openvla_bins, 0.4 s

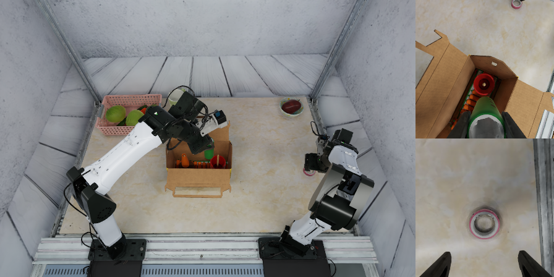R 438 117 968, 6 30 95, 99 13 -10, 71. L 5 14 798, 54 27 80, 40 75 -52, 34. Camera 950, -2 -55 -83

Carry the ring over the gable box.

131 140 157 128 129 130 195 151 124 139 128 128 128 0
